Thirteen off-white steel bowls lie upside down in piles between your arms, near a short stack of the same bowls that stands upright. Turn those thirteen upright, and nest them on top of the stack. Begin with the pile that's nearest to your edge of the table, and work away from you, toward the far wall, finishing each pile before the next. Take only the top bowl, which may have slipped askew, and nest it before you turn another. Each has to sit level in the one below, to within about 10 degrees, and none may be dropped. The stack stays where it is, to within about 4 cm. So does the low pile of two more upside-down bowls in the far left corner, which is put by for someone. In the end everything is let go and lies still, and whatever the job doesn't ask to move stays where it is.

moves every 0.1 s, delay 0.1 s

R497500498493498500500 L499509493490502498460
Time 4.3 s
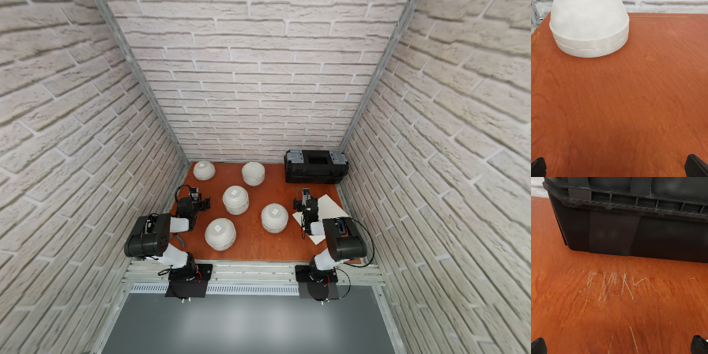C551 R561702377503536593599487502094 L402705378496543590600499505094

R493499497486496499500 L498519485480504497460
R473480498485489499500 L494521476471505494460
R455462501487484500500 L492518472468506492469
R433461492487477500500 L495517461465506487479
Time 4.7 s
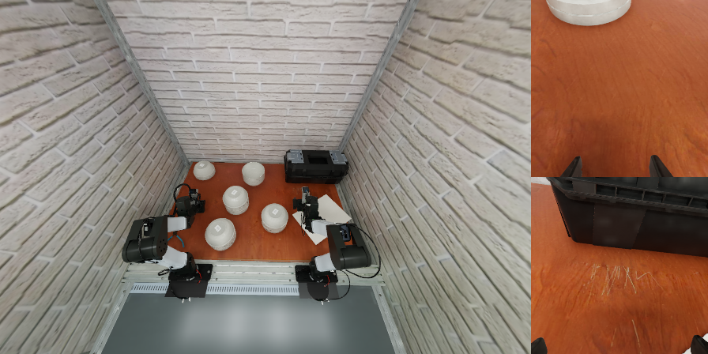C551 R556696378498545589599487509094 L399710373499561579600496504030

R422470482485473499500 L500520450462507483494
R420484470483472497500 L508515439461506478500
R421489463483472496500 L515507433461506474500
R424490456485472496500 L524493428463505469500
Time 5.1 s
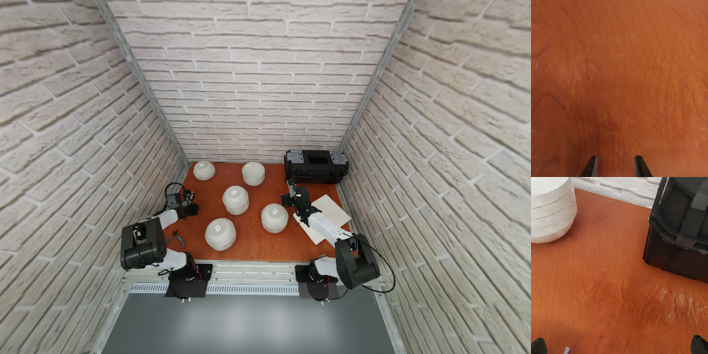C551 R529686373473555579592489538094 L396715360512584553598482507024

R426489453487473496500 L530482426465503466500
R429490448488473496500 L539469426467500461500
R431490444489473495500 L545458428468497458500
R436495440489473494500 L548447437472494456500
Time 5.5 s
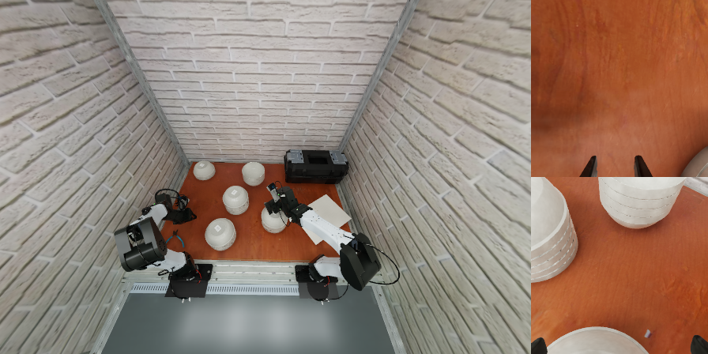C551 R504683357454564561576492565094 L400710342538589527588457519024

R439501438488474493500 L548439446475491456500
R443506435489474493500 L544446460480491462500
R445507433490475493500 L539453471484491468500
R449509433491476494500 L533469481490494478500
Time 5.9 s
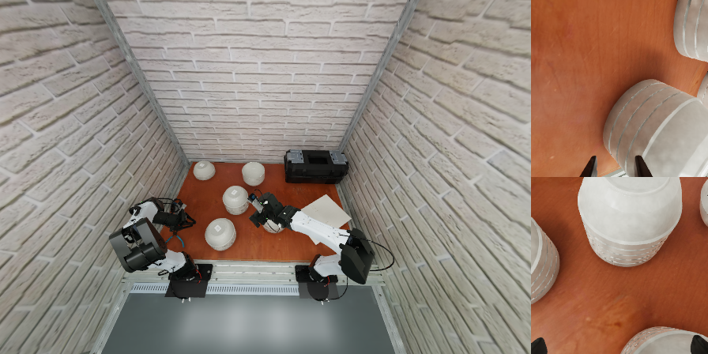C551 R484684336444573539552495585094 L410697330563576515569437536024

R450509435493478495500 L527480488494496485500
R458511448494483496500 L520486493496497490500
R463512458496488498500 L515489493497497492500
R474512474497493499500 L513489494497498493500
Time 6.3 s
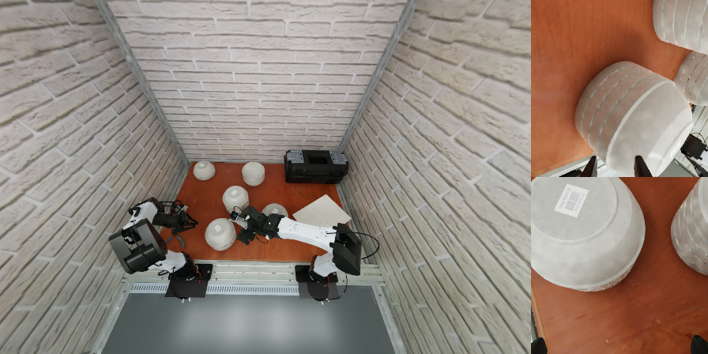C551 R470690318442579521532497595094 L413695329568572515563433539024

R480510483498496500500 L512490494497498493500
R485502493 L511490494497498494500
R488496498 L511490494497498494500
R490493500500500503500 L510491494497499495500
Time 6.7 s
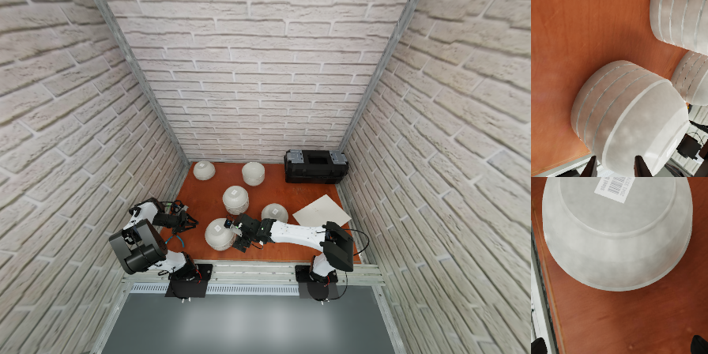C551 R468694313444581518528499596094 L415694328569571515561432540024

R491493500 L507494495497499496500
R491493500 L504497497498500497500
R491493500 L501499498
R492493500
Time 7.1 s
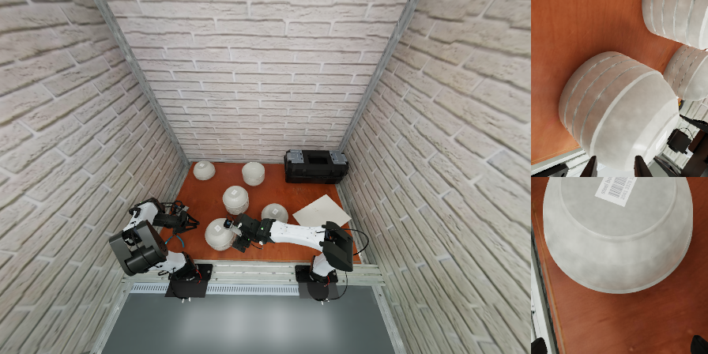C551 R467694313444581518528499596094 L417692327572568514558430542024

R494495499
R497497499
L499501501
hold
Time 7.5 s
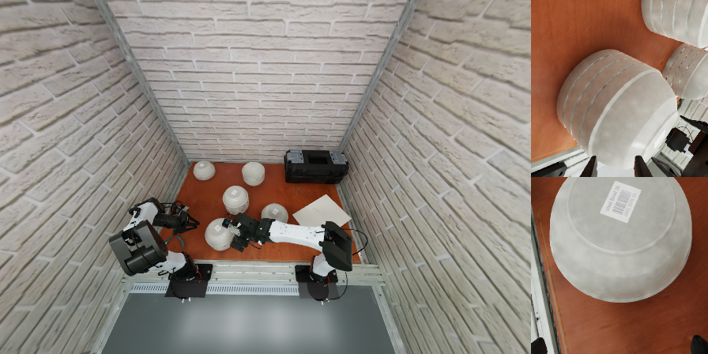C551 R465692313442580518528499596094 L417692327572568514558430542024

hold
hold
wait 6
R494513503501500501500 L498518509503498502500
R488524507501500503500 L496535517505496504500
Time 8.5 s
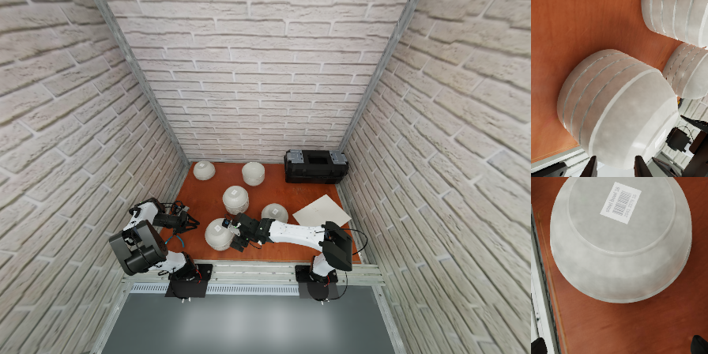C551 R465692313442579518528499596094 L416693327572568514558430542024

R483536508501500501500 L502543514504496503500
R484544508500500499500 L506541512503497502500
R489538506499500497500 L509530506501498500500
R493529505499500497500 L510521501500499499500
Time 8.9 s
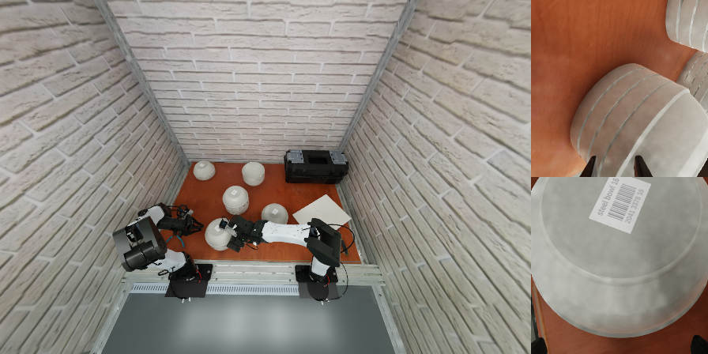C551 R459704316443580518528499596094 L419706327571569514558431543024

R497515503 L506511501
R498505503 L503505503
R498499503 L500501504
R499499503 L501501503
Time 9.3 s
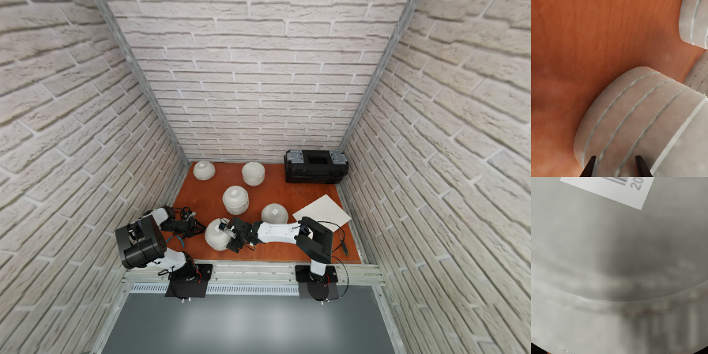C551 R458708316444581517528499596094 L420708327571569514558431543024

R500499502 L501500502
R500500502 L501500502
hold
hold
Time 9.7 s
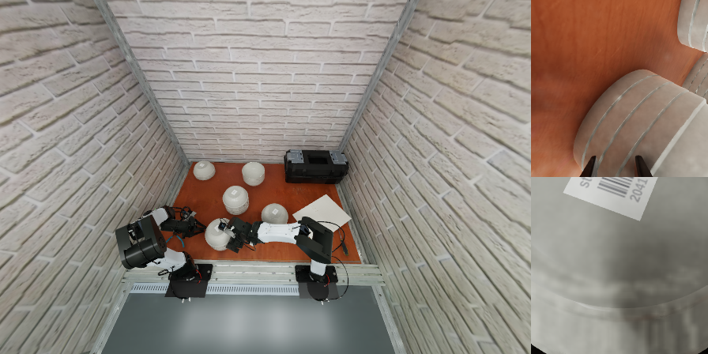C551 R458708316444581517528500596094 L420708328571569515558431543024

hold
hold
hold
R494496500501500503500 L505500499500503500500
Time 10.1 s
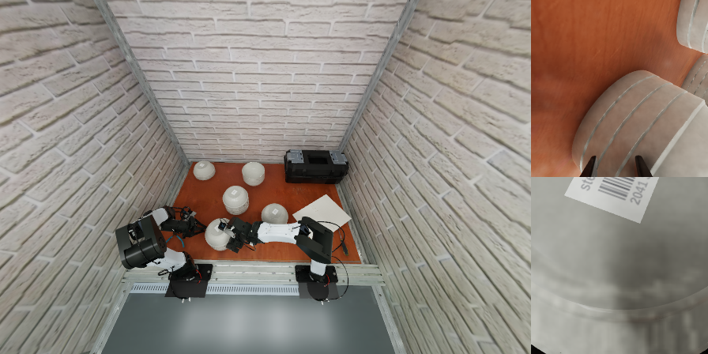C551 R458708316443581517528500596094 L421708328571568515557430543024

R487490499503499507500 L510500498500505500500
R478480503505499512500 L515497491496505497500
R469469506506499518500 L519494484492503493500
R460455508508498524500 L524489476488502489500
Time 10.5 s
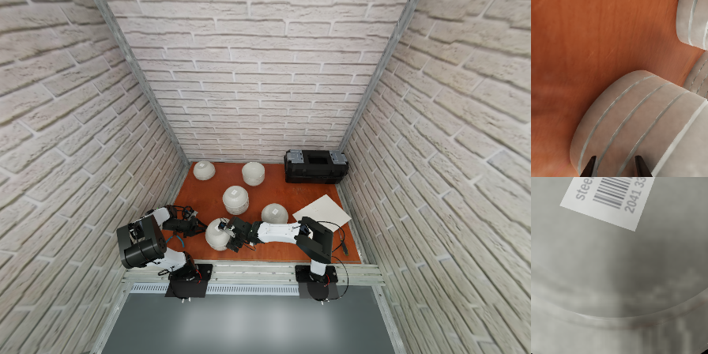C551 R458708317444580519530499595094 L422709328571569513559431541024

R450440509509497529500 L529486470485502485500
R450441508509496529500 L528486470485502485500
R451441508509496529500 L528486471485502485500
R451441508509496529500 L528486471485502486500
R451441508509496529500 L528486471485502486500
R451441508509496529500 L528486471485502486500
R451441508509496529500 L528486471486502485500
R451441508509496529500 L527486471486502485500
R451441508509496529500 L528486471486502486500
R450431510511491532500 L530477467483495484500
R449421511514485534500 L532469463481488482500
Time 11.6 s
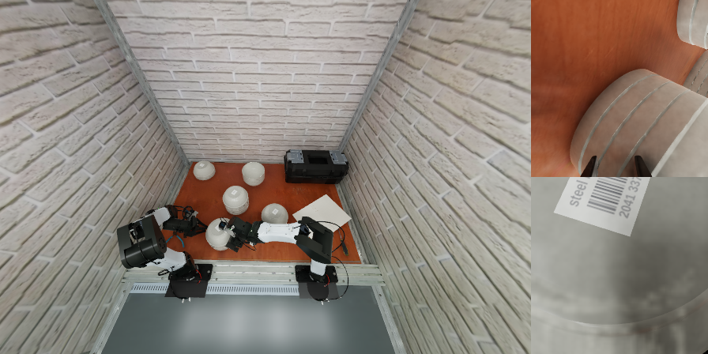C551 R458708317443580519530499595094 L422709328571569514559431541023

R449406512518483542500 L533458464483484482500
R449391511522482550500 L534449466484483481500
R454380511525484558500 L536445472487485481500
R459370509526486564500 L537446477490486481500
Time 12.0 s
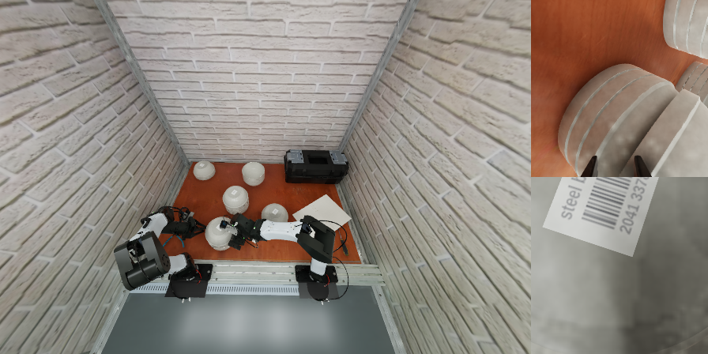C551 R459706319436575515520498598094 L423700325567570526554431548023

R463365509527487566500 L534450486494488483500
R469362507527488568500 L532455492498490485500
R475361505526488570500 L531460494498492484500
R481358503526488571500 L530463494498492485500
